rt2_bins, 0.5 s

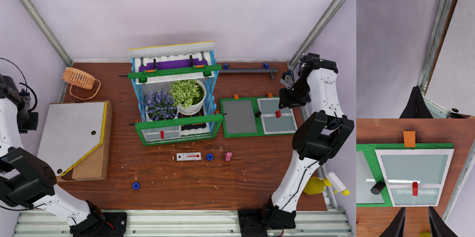R 423 -440 91, -2 -1 -100, 3 -100 0, 37. L 303 565 170, -7 43 -90, 12 -89 -43, 0. Camera 9 11 875, 42 0 -91, -2 -100 -1

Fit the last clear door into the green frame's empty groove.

0 134 127 106 125 123 127 150 128 128 128 128 128 128 255
